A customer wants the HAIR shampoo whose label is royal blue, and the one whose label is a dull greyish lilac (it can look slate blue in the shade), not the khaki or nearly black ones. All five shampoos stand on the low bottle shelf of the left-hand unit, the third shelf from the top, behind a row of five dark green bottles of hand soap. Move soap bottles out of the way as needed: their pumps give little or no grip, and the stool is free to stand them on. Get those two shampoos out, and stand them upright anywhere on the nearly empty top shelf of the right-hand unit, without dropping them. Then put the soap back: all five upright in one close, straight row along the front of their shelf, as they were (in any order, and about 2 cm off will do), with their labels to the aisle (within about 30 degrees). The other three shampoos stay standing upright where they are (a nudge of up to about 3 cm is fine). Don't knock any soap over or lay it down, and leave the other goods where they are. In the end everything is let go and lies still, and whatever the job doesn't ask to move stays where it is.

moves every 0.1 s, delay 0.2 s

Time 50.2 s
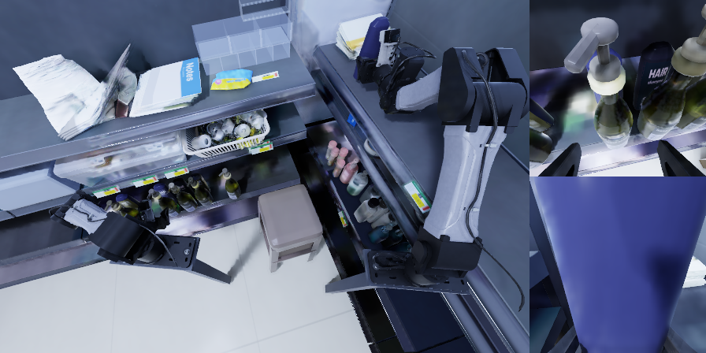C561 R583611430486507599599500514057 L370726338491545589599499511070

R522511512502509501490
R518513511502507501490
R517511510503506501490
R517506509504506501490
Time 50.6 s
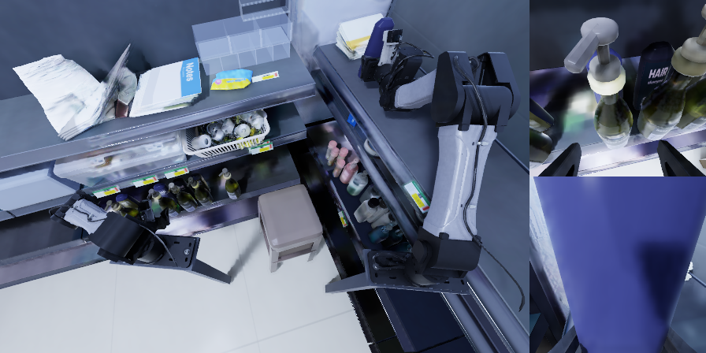C561 R587616433491509599600500509057 L370726338491545589599499511070

R515501508505505501490
R514498507506505501490
R512499506506504501490
R512502505506504500490
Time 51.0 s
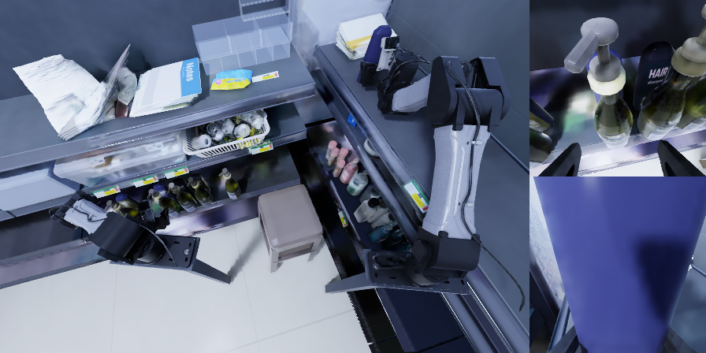C561 R588620434492510599600500508057 L370726338491545589599499511070

R512503505505504500490
R511503504504504500490
R511503503504504500490
R511503503503504501490
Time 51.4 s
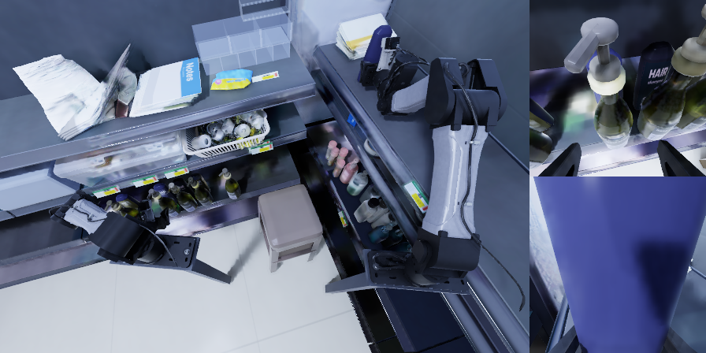C561 R588620434492509599600500508057 L370726338491545589599499511070

R511503503503504501490
R511503503503504501490
R510503502503504500490
R508503501501504500490
R506503500
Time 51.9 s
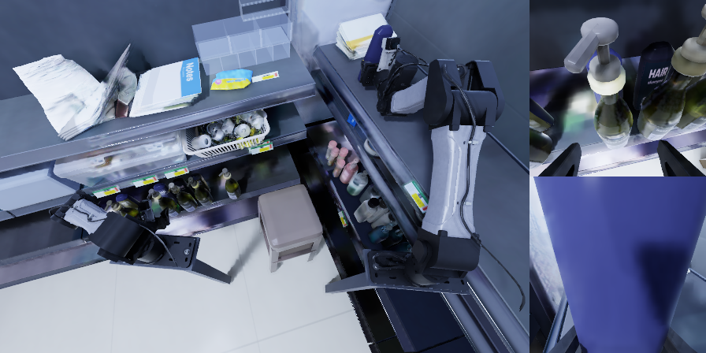C561 R589620435493506600600500507057 L370726338491545589599499511070

R504503500
R503503500
R501503500
R501503500
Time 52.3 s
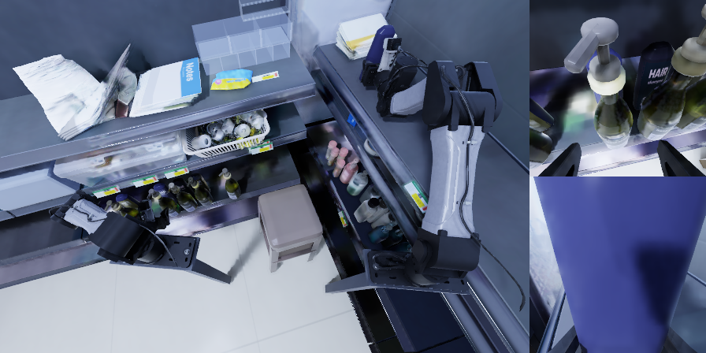C561 R591620435496505600600500504057 L370726338491545589599499511070

R500503500
R500503500
R500503500
R500503500
R500503500
R499503500
R499503500
R499503500
R499503500
R499503500
R499503500
R499503500
R499503500
R499502500499499500536 L500501500500500500487
R499502500499499500536 L500500500500500500487
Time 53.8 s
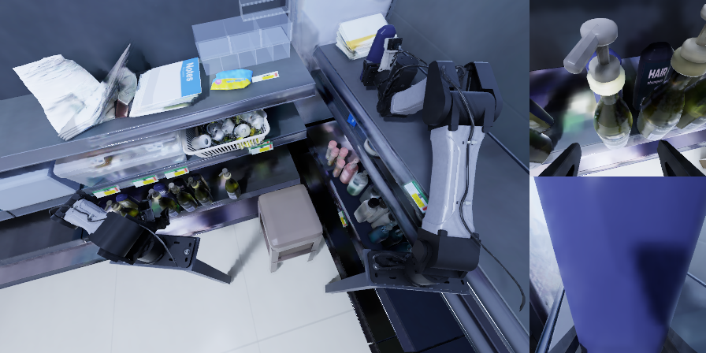C561 R591620435496505600600500504060 L370726338491545589599499510067

R499503499499499500529 L500501500500500500493
R498505498 L501501499
R497506498
R496506498
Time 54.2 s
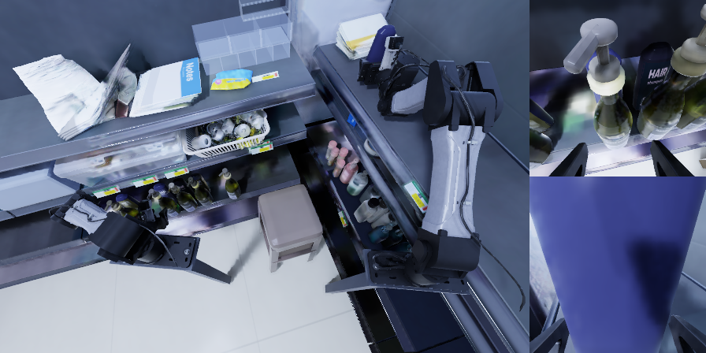C561 R592619436496504600600500504091 L370726338491545589599499510058

R497504488497498500500 L498501510
R498502477495497500500 L496502520
R499497469494497500500 L494502527
R499475471498496499500 L492503525
R499456478503496499500 L491504519498495498500
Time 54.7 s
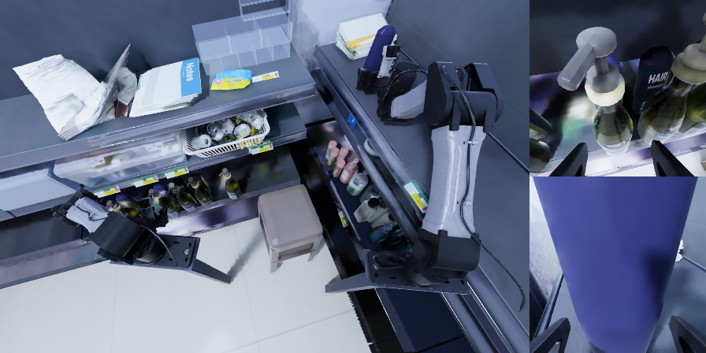C561 R592630428496516599600502504091 L369726345494543590600500506058

R497456483504495498500 L490504514497495498500
R495468487503496498500 L491504510497495499500
R495478488501496498500 L492504508497495499500
R495482488500496498500 L491503508498496500500
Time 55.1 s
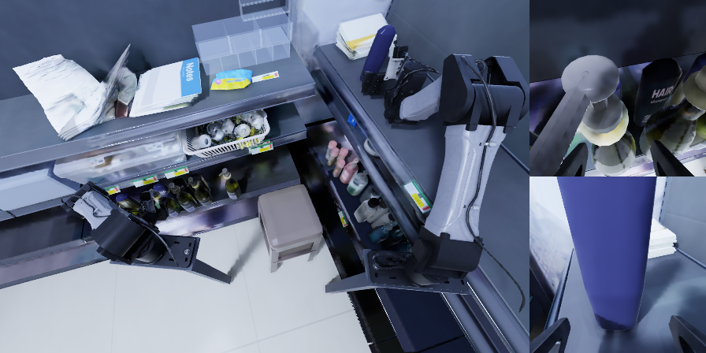C561 R593623423495516599600502505091 L368727350494544590600499507058

R496479488501496498500 L491502509498496500500
R497476488502496498500 L491502509498496500500
R497475488502496498500 L492502509498496500500
R496476489502496498500 L491501509498496500500
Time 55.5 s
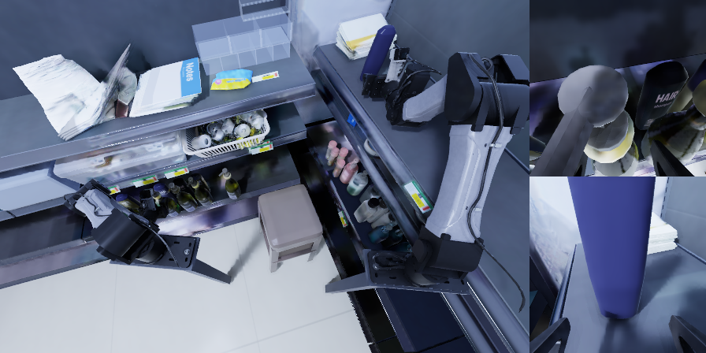C561 R593623420494518598600503506091 L368727352494544590600499507058

R496478492502497498500 L491501507498496500500
R496479494502497498500 L492501504499496500500
R496481496502497498500 L492500503499497500500
R496481496502497498500 L492500503499497501500
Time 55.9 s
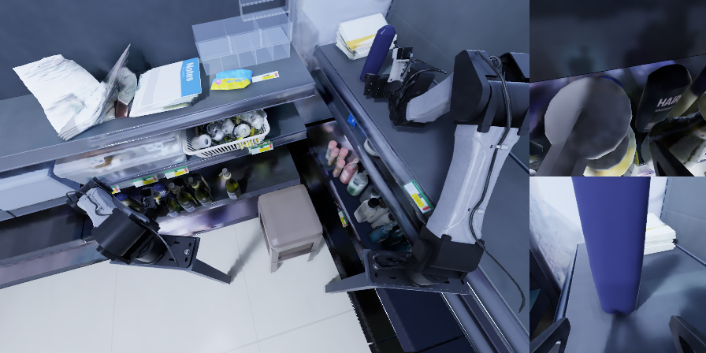C561 R593622419493518598600503506091 L367727353494545589600498508058

R496481496502497498500 L493500502499497501500
R496480496503497498500 L493500502499497501500
R497481498503498498500 L494500502
R498488499502498498500 L495499502
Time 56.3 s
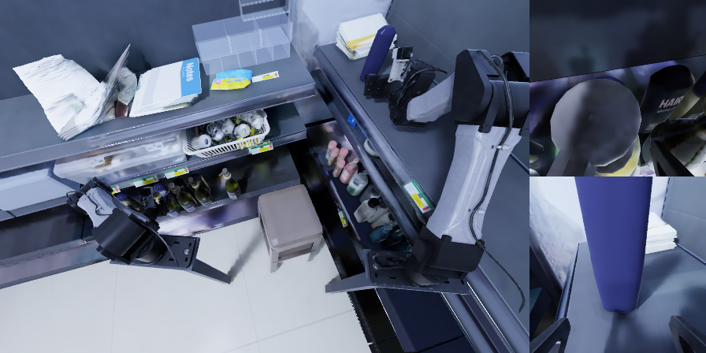C561 R592620418492518598600502508091 L367727354493545589600499509058

R499497499 L497499502
R499504499 L498499501
R500504499 L498498501
R500503500 L498498501
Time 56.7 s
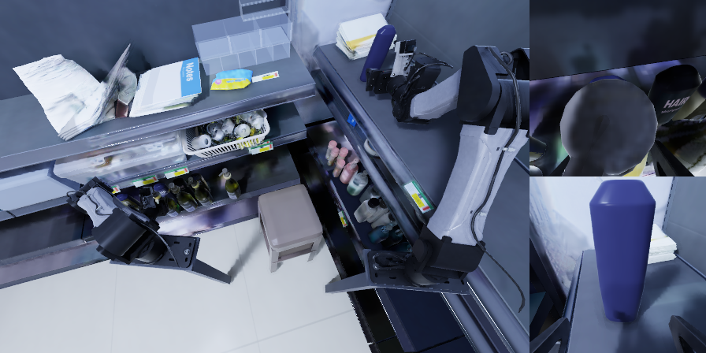C561 R592616418491516598600500510091 L366728354491546589599499511058

R500502500 L498498501
L498498501
L499498501
L499498501
L499498501
L499498501
L499498501
L499498501
L499498501
L499498501
L499499501
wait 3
L499499500500500500460
L499499500500500500460
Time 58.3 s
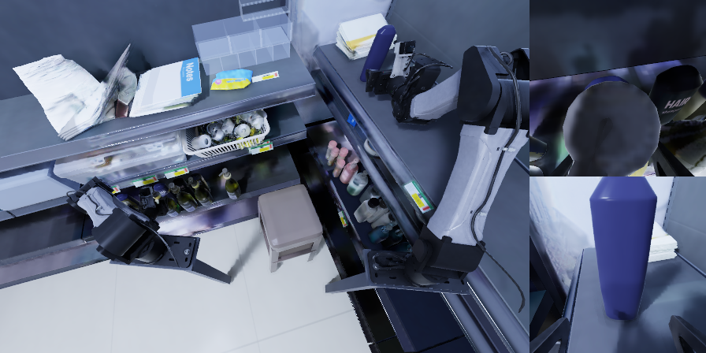C561 R592617418490517598600500510091 L366728354491546589599499511048

L500499500500500500463
L501500500500500500467
L501500500500500500467
L501500500500500500467
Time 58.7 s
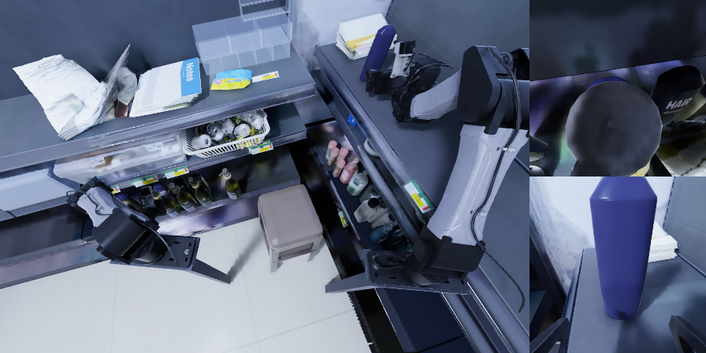C561 R592617418490517598600500510091 L365727354491546588599499511035

L500492498
L499484495
L499478489
L498473486503501502490
L493474490505502506490
L488473497508503509490
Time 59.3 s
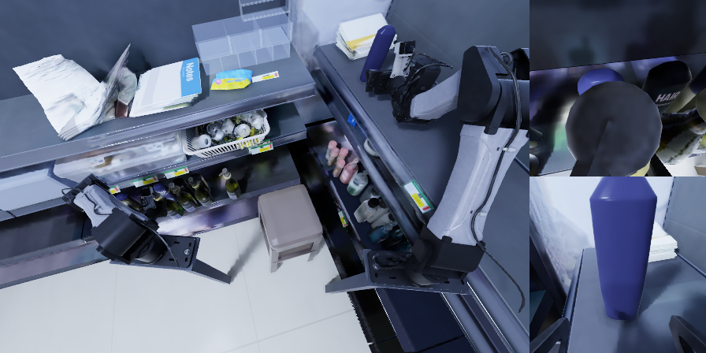C561 R592617418490517598600500510091 L370727349493552585599493513035

L487473503509505510490
L488472505510505510490
L489472505510505510490
L492473503510505509490
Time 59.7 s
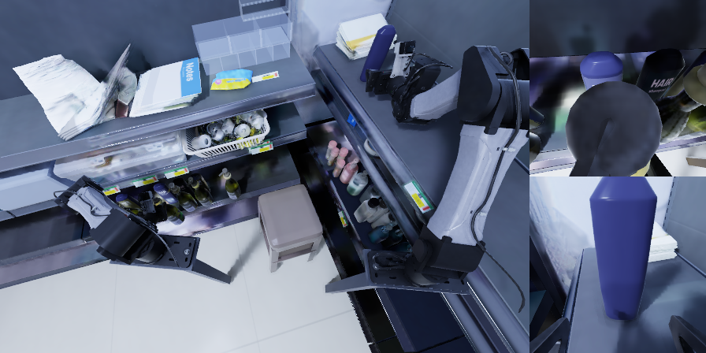C561 R592617418490517598600500510091 L370726345491554584599492515035

L492475505510506509490
L491474508510506510490
L489474511510506510490
L489475512510505510490
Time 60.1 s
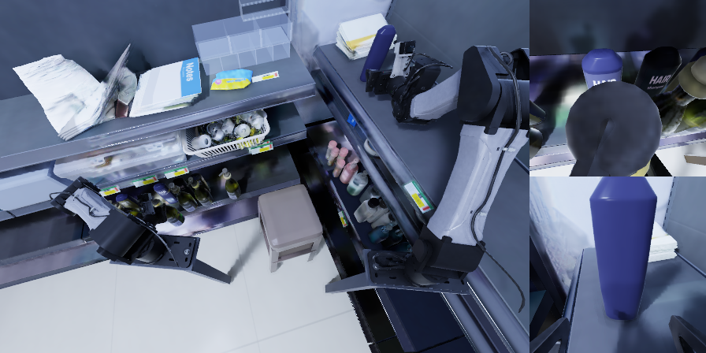C561 R592617418490517598600500510091 L370726343492554584598492515035

L489475512510505510490
L489476511510505510490
L489477511510505509490
L490480509509504509490
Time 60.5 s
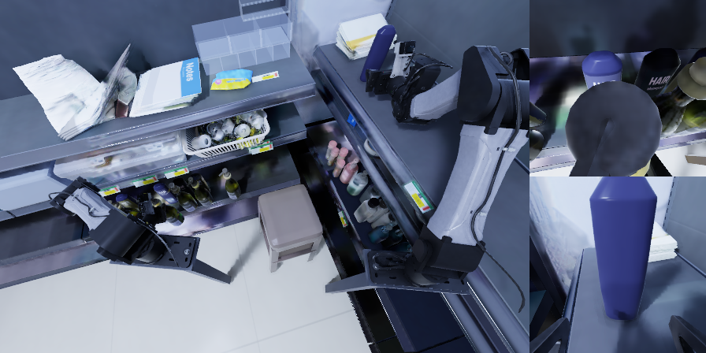C561 R592617418490517598600500510091 L370724344492552585599493513035

L492485507506502507490
L495491504504501505490
L498496502502500503490
hold
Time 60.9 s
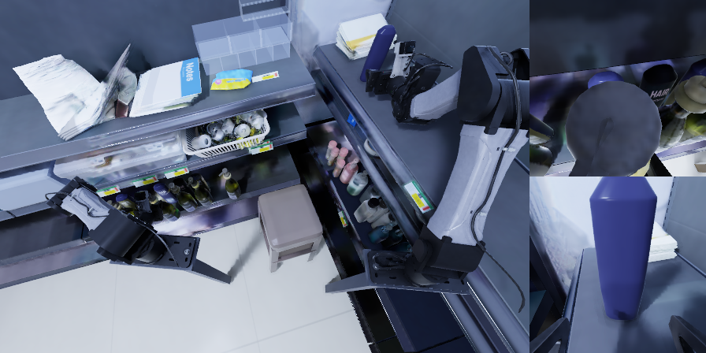C561 R592617418490517598600500510091 L367719346492546589599498510035

hold
L500502499
L501503499
L501503499
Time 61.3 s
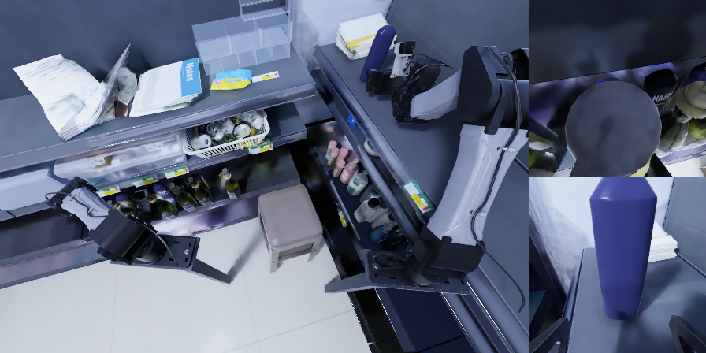C561 R592617418490517598600500510091 L367719346491545589600500510035

L507503485499500498490
L512503471
L512503473
L512503468499501497490
L512502466500504497490
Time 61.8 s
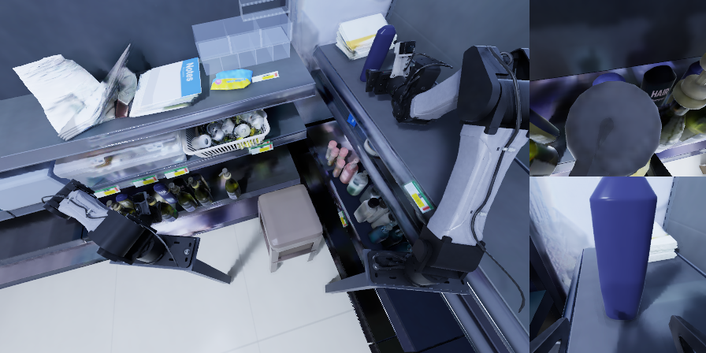C561 R592617418490517598600500510091 L367719339489545588599499513035

L515502461501505496490
L502504464500504493490
L490503475501506493490
L484502484502507492490
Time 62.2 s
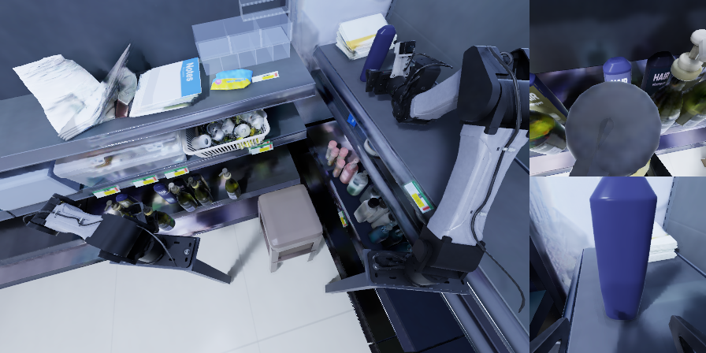C561 R592617418490517598600500510091 L365719327486545588599501515035

L478502497502507492490
L477502506502506491490
L485504511502505489490
L494505522502504487490
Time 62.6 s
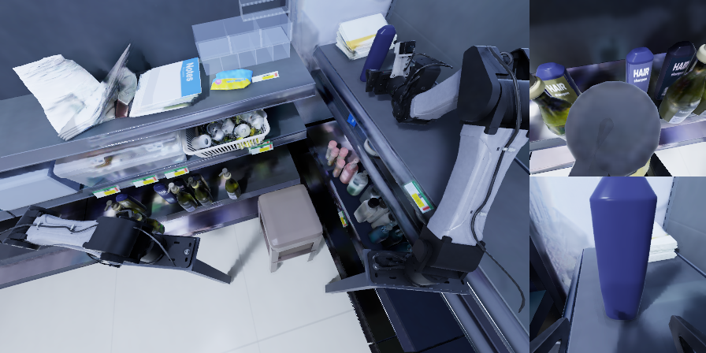C561 R592617418490517598600500510091 L352718324485545588599506514035

L501505533501504487490
L506506536501504487490
L504510537500502488490
L499514532499499490490
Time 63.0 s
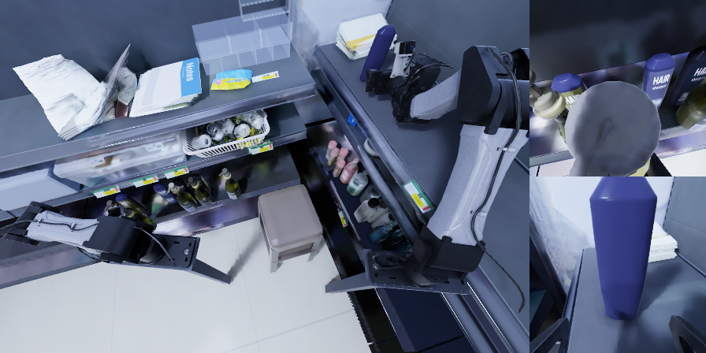C561 R592617418490517598600500510091 L346718334490543590599505508035

L497516524498497492490
L502522520497497492490
L509527514497497491490
L512530511496497490490
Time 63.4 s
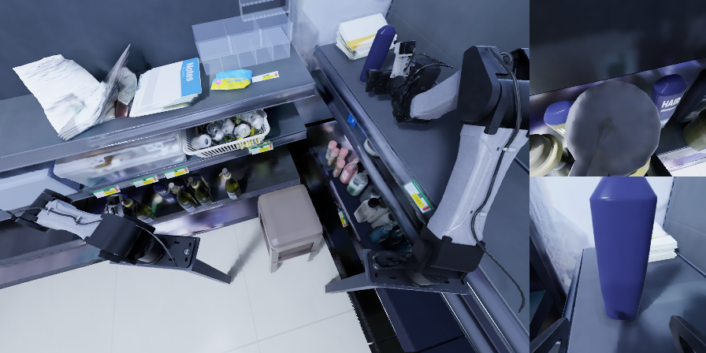C561 R592617418490517598600500510092 L341717343490542590599507508035

L513528509496498491490
L512523505497498492490
L509521504497498493490
L509522503497498493490
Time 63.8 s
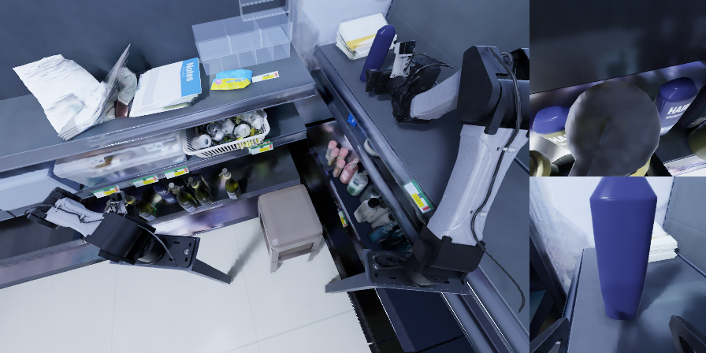C561 R592617418490517598600500510092 L341721346490543590599504509035

L509524503497498493490
L511525504497499493490
L513526503497499493490
L514524501497499492490
